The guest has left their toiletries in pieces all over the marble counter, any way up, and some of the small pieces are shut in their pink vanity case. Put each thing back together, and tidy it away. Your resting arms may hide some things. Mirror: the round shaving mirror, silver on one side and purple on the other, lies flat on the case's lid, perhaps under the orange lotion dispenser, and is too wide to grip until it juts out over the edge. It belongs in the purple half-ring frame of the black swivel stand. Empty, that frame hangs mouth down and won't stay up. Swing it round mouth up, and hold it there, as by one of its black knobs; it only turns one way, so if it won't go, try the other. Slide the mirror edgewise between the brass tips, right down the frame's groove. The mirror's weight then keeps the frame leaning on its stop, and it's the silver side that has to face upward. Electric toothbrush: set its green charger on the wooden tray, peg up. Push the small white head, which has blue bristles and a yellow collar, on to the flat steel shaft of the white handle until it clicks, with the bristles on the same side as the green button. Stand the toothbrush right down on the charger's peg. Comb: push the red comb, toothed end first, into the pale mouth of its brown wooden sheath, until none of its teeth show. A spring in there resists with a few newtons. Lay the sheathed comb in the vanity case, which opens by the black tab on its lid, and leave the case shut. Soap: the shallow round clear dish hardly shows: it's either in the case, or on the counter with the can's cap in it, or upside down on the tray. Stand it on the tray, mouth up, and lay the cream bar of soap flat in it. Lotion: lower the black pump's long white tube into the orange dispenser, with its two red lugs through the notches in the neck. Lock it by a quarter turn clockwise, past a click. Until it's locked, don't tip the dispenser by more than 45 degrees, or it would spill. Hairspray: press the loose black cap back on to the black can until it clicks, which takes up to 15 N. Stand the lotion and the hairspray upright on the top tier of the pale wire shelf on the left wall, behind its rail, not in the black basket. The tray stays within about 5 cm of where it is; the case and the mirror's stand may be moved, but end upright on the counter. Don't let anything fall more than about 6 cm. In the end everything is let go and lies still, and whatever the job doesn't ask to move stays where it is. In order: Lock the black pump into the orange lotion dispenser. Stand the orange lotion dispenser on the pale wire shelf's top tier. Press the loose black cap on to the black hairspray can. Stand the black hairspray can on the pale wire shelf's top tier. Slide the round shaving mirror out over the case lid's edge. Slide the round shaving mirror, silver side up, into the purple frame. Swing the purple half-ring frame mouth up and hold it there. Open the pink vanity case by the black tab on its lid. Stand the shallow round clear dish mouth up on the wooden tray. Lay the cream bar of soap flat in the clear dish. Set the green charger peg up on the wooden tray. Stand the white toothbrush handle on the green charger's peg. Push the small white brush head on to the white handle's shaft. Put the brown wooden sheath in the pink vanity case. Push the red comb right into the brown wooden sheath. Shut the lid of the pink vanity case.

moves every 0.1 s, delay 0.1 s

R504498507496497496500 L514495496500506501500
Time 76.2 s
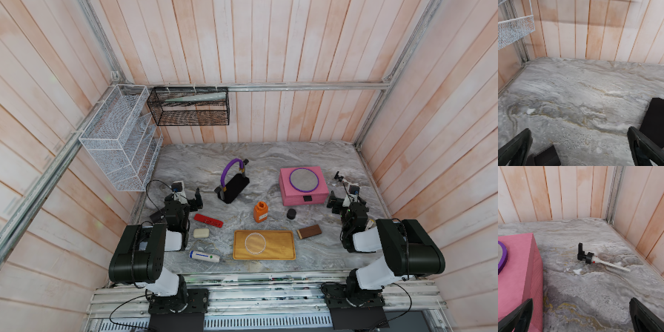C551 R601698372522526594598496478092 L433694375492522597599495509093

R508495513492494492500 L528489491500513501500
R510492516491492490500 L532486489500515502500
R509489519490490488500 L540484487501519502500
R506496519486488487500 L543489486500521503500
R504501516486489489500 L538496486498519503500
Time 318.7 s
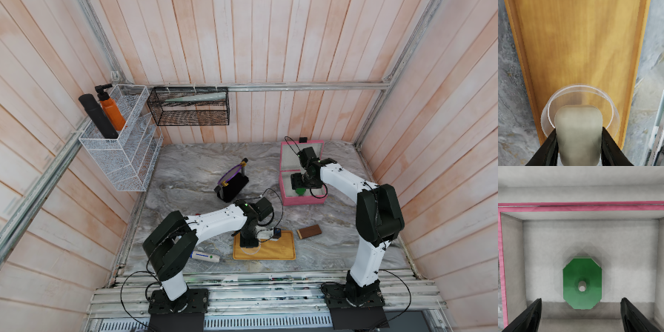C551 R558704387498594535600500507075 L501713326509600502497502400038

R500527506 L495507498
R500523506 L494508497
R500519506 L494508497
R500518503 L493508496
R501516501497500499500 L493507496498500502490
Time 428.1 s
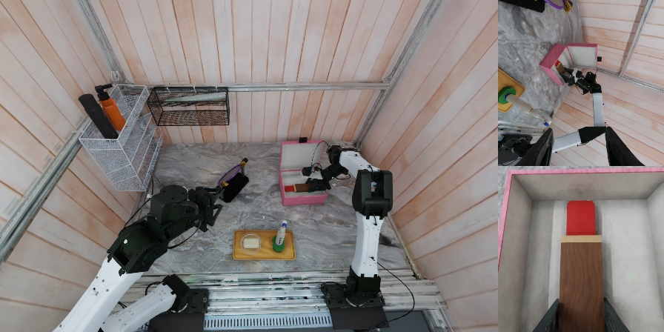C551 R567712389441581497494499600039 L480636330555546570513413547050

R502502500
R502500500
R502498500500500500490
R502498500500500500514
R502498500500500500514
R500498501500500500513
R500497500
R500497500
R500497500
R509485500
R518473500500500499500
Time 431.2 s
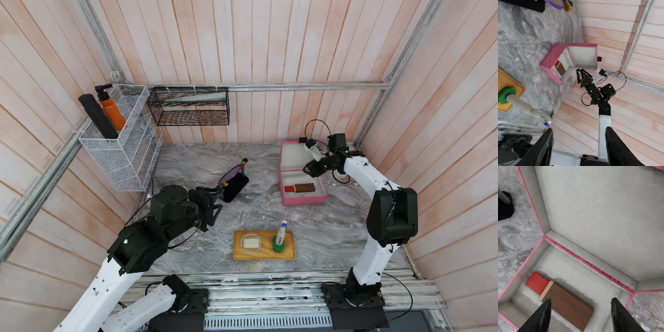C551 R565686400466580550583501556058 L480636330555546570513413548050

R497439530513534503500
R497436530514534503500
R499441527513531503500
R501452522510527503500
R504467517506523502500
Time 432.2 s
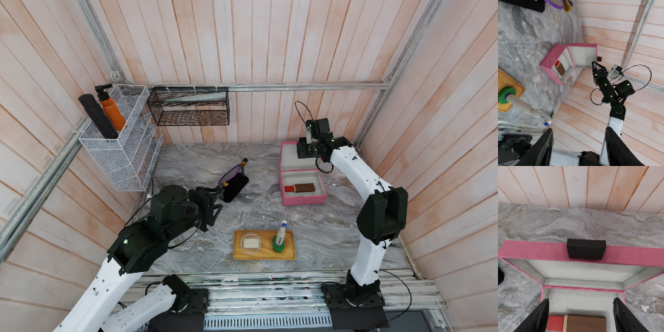C551 R559669409492575566599500512061 L480636330555546570513413548050

R503478509507505500500
R502478509507505500500
R502478509507504500500
R501478509508504500500
R501478510508504500500
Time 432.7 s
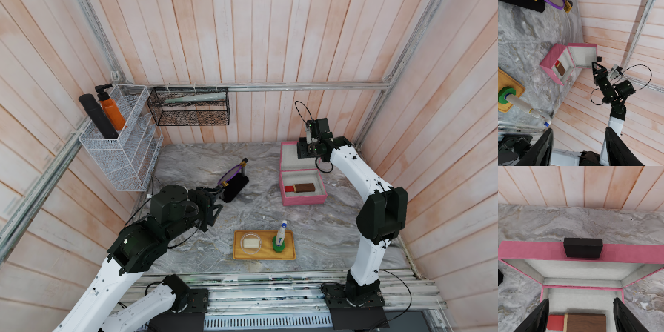C551 R560669409494576565599500510061 L480636330555546570513413548050

R501478510508504500500
R501478510508504500500
R501478509508504500500
R501478509508504500500
R500480509507503500500
R500481509507503501500
R500481508507503501500
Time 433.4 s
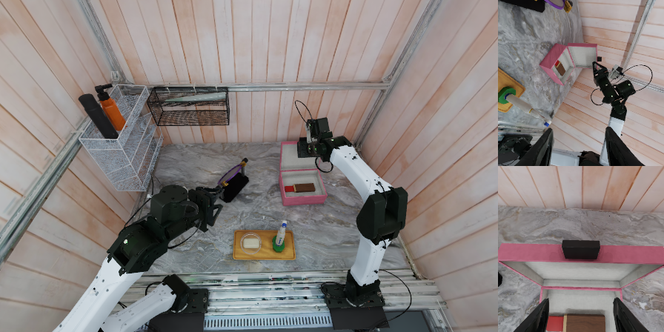C551 R560668410495575566600499509061 L480636330555546570513413548050

R500483508506502501500
R500483508506502500500
R500483508506502500500
R500484507506502500500
R500485507506502500500
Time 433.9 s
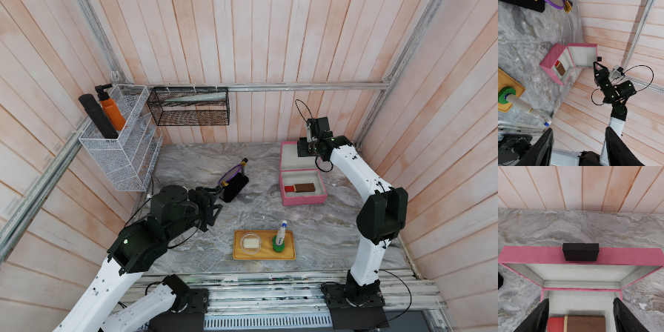C551 R560668410495574567600499508061 L480636330555546570513413548050

R500485507506502500500
R500485507506502500500
R500485507506502500500
R500485507506502500500
R500485507506502501500
R499487506505501501500
R499490504504501501500
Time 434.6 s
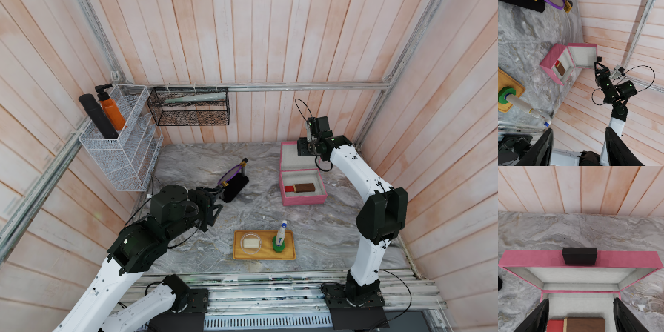C551 R560666411496573568600499507061 L480636330555546570513413548050

R500492503
R500493502
R500493502
R500493502
R500493502
R500493502
R500493502
R500494502
R500493502
R500494502
R500494501
R500494501
R500495501
R500495501
R500495501
R500495501
R500495501
R500495501
R500495501
R500495501
R500495500
R500496500
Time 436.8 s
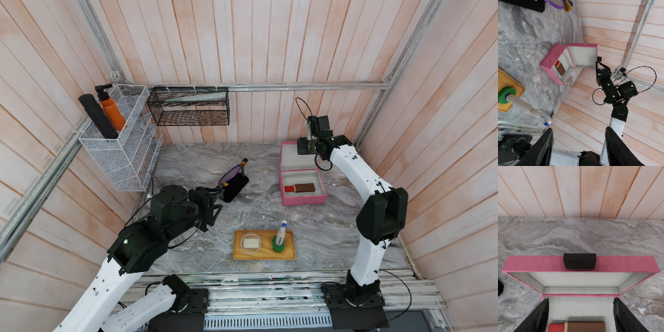C551 R560665412496571570600499507061 L480636330555546570513413548050

R500497500
R500497500
R500497500
R500498499
hold
hold
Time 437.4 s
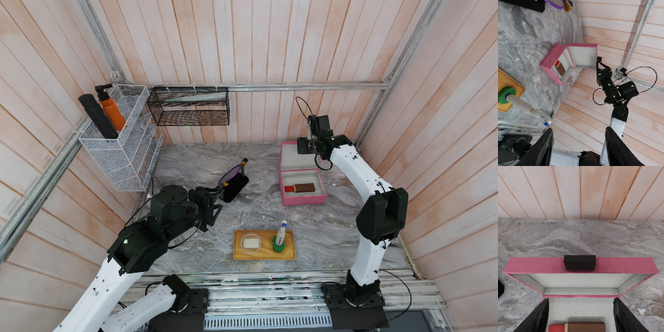C551 R560664412496571570600499507061 L480636330555546570513413548050

R499501508
R499502515
R499504520
R500512514497500499500
R502516511495500499500
R502516508495500499500
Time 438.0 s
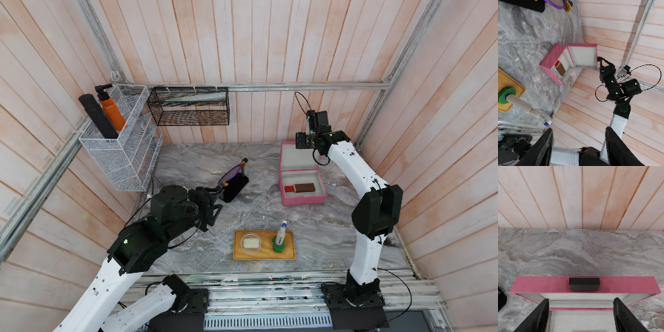C551 R558662418495568573600500506061 L480636330555546570513413548050

R503514508496500499500
R503515506495500499500
R503516507495500498500
R503516507495500498500
R504517506494500498500
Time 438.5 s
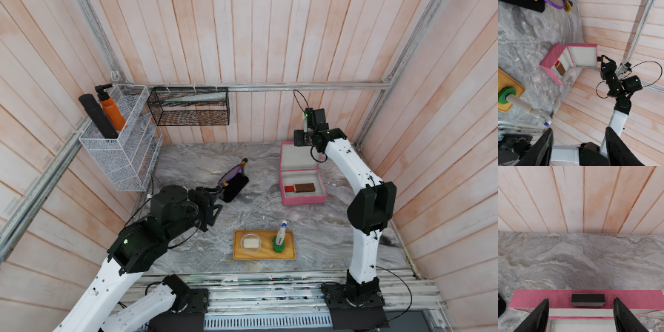C551 R557662422495567574600500506061 L480636330555546570513413548050

R504517503494500498500
R505516500494500499500
R506516497494500498500
R506515497495500498500
R506514498495500499500
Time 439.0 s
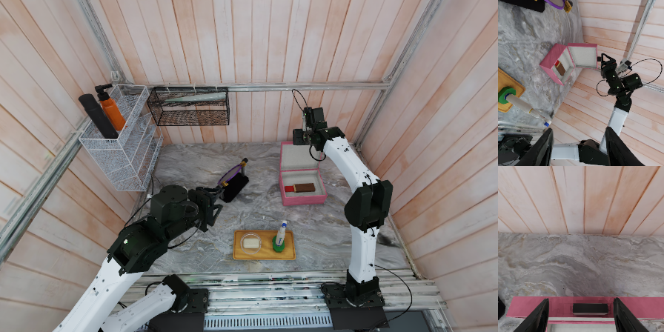C551 R557662423495568573600500506061 L480636330555546570513413548050

R506514498495500499500
R506514498495500499500
R506514498495500499500
R506514498495500499500
R505514498495499499500
R502511498496499499500
R499507498
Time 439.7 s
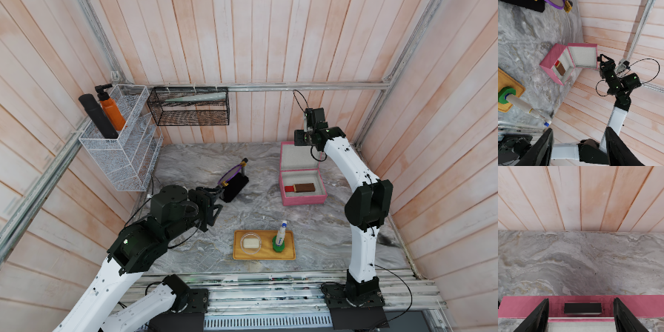C551 R559665423497570571600500505061 L480636330555546570513413548050

R497504499
R497502499
R497502499
R497502499
R497502499
R497502499
R497502499
R497502499
R497502500
R498501500
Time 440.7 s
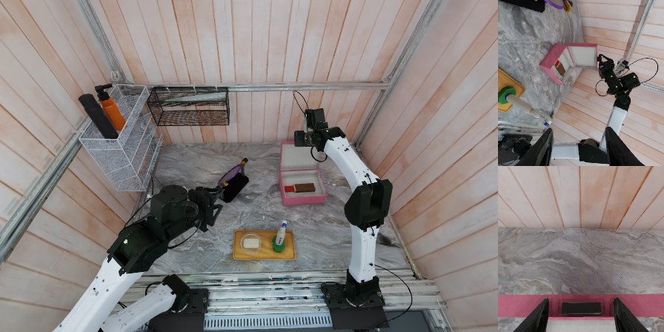C551 R559665423496571570600499506061 L480636330555546570513413548050

hold
hold
hold
hold
R500499501501500500495
R500499500501500500495
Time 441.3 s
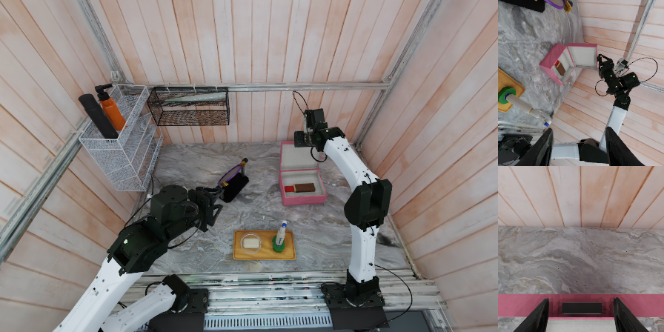C551 R559666423496571570600499506061 L480636330555546570513413548050

R500500500500500500494
R500500500500500500494
R500500500501500500494
R500500500501500500494
R500500500500500500494
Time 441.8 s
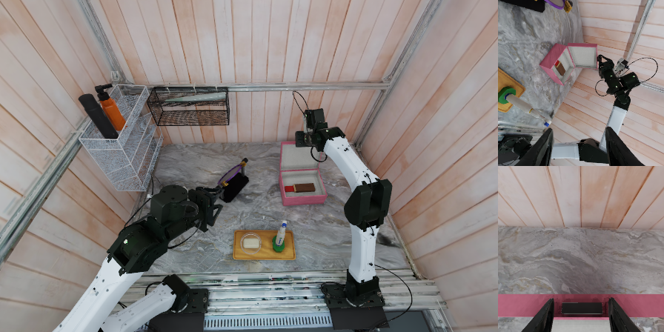C551 R559666423496571570600499506051 L480636330555546570513413548050

R501500500500500500494
R500499500501500500494
R500500500501500500494
R500500500501500500494
R501500501501500500494
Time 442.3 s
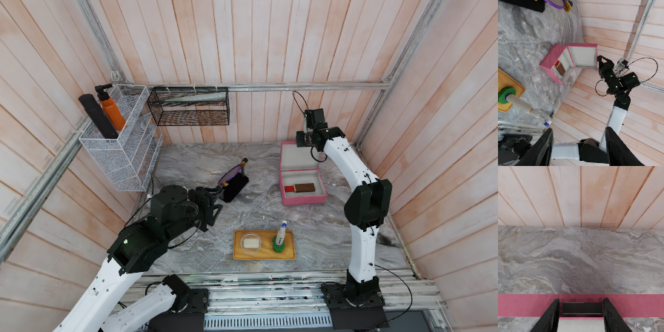C551 R559666423496571570600499506041 L480636330555546570513413548050

R500500500500500500494
R500500500500500500494
R500500500500500500494
R500499500501500500494
R500500500501500500495
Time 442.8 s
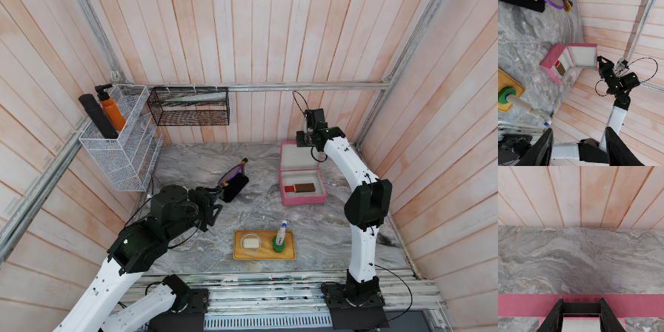C551 R559666423496571570600499506034 L480636330555546570513413548050

R500500500500500500495
R502497486502500500507
R503495471503500500500
R504495469503500500500
R504497460502501500500
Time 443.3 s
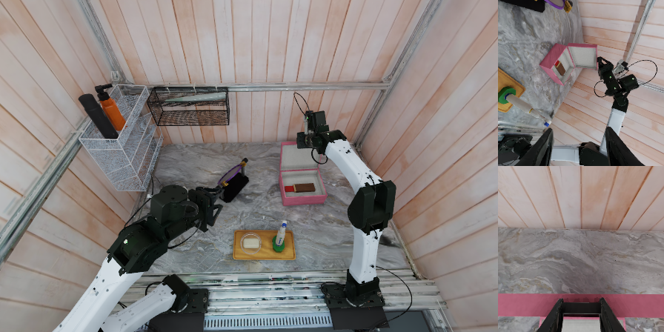C551 R559665420495569572600500507034 L480636330555546570513413548050

R504499455502501500500
R504500459
R504504456500501499500
R504507457502502500500
R504507461
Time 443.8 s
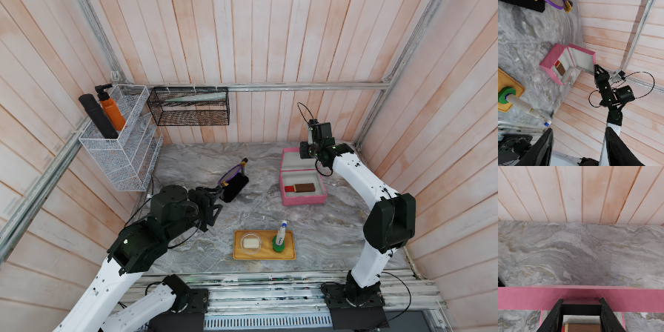C551 R560665407495565576600499508034 L480636330555546570513413548050

R504511459501502500500
R503514460503502500500
R503513464
R503518463502502500500
R503520465503502500500
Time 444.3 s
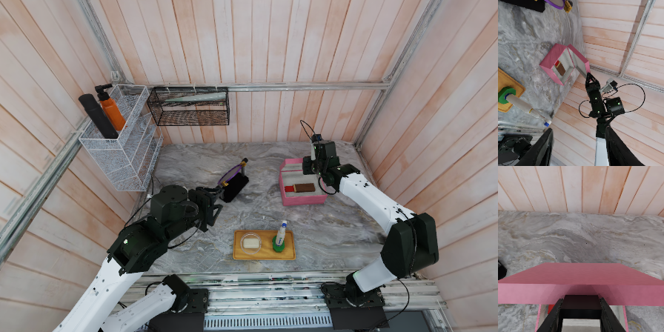C551 R561669393495563578600499507034 L480636330555546570513413548050

R503519468
R503524468502501500500
R503526470504501501500
R503525472503501501500
R502529474503502501500
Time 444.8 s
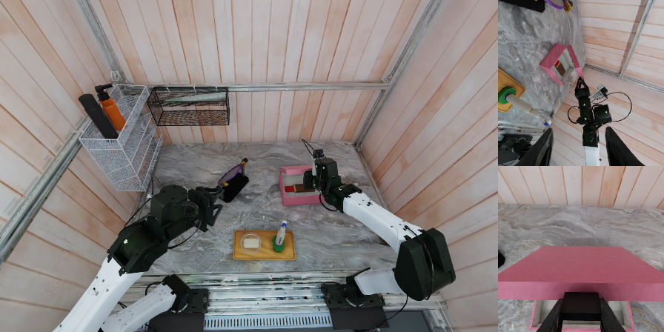C551 R562677382495559580600498508034 L480636330555546570513413548050

R502530477505502501500
R502528480504502502500
R501533481503501501500
R501531485505502502500
R501530487506502502500
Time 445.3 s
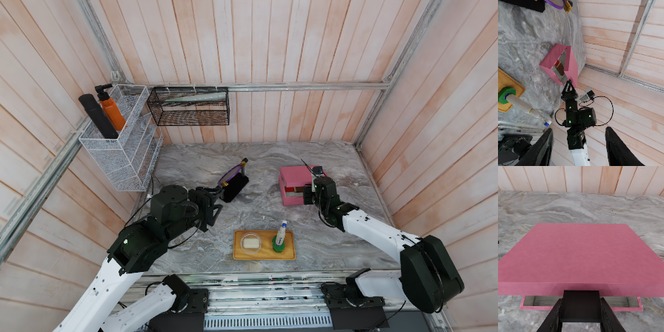C551 R562689374495557582600498507034 L480636330555546570513413548050

R501528489505501502500
R500523493505501501500
R500522495505501501500
R500524495504501501500
R500522496505501501500
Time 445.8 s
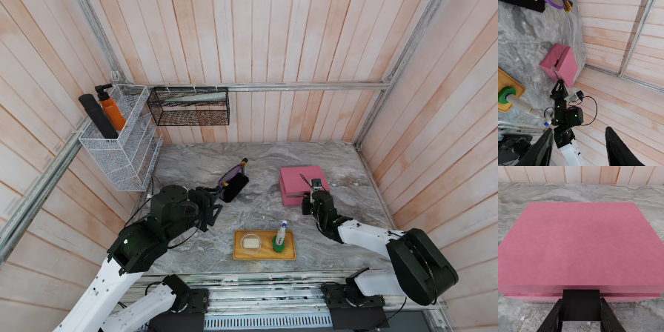C551 R562701370495554584600498507034 L480636330555546570513413548050

R500511498506501502500
R500503499505501501500
R500499498504501501500
R501499498
R501499498502501501529
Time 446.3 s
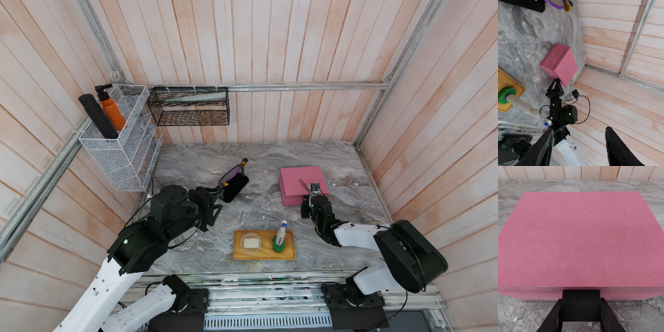C551 R562705370495552585600499506034 L480636330555546570513413548050

R500499498502501501529
R501499498502501501517
R501499498
R500499498
R500499498
R501492487
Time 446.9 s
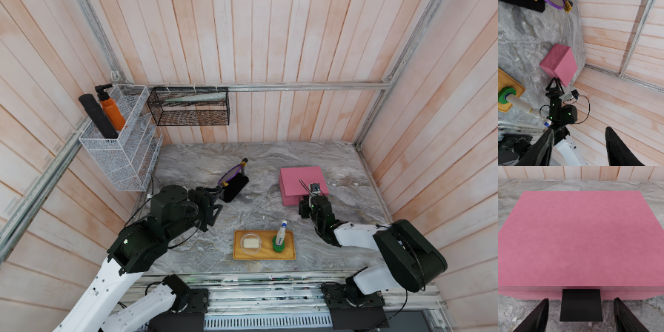C551 R562705370495552585600499506062 L480636330555546570513413548050

R501484476
R503480470
R507481470502503501500
R510493475499504499500
R511502478497504498500
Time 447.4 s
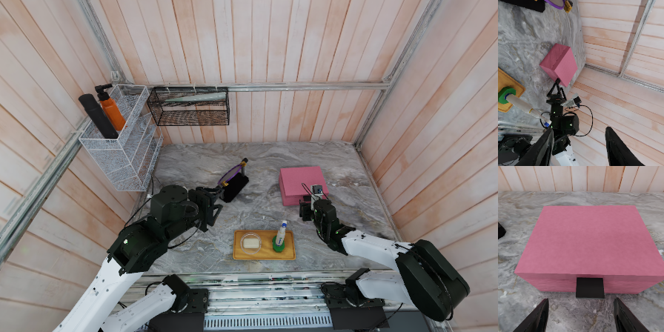C551 R561697363491548587600501509062 L480636330555546570513413548050

R510507484496504498500
R509507489497504498500
R508507492498503499500
R506504494500503500500
R505502495501503500500
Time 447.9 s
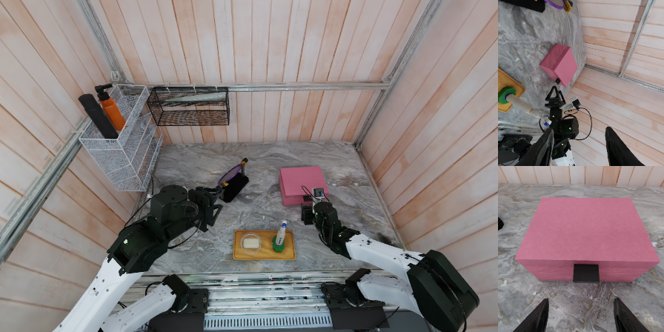C551 R562697360493551586600499509062 L480636330555546570513413548050

R505501495501503500500
R505501495501503501500
R506502495501503501500
R506501496501503501500
R506501496501503501500
R505501496501503501500
R506501496501503501500
R506501496501503500500
R505501496501503500500
R506501496501503500500
R506501496501503500500
R505501496501503501500
R505501496501503501500
R505500496502503501500
R505500496502503500500
R505501496501503500500
R505500496501503500500
R505500496501503501500
R505500496502503501500
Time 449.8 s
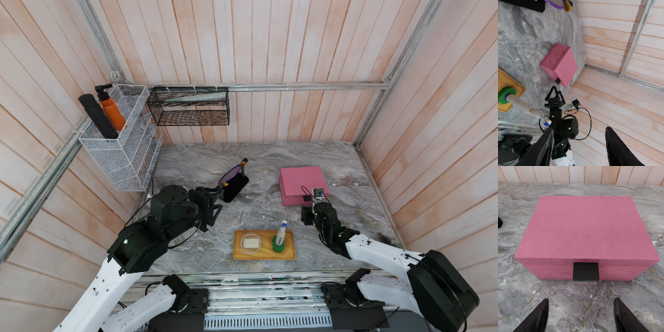C551 R562698359494552585600499508062 L480636330555546570513413548050

R505500496502503501500
R505500496502503501500
R505500497502503501500
R505500497502503501500
R505500496502502501500
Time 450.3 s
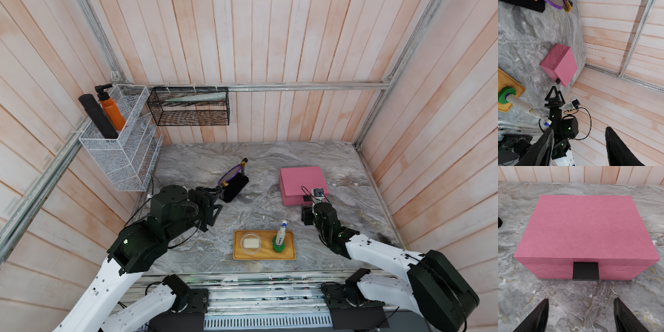C551 R562698359494552585600499508062 L480636330555546570513413548050

done
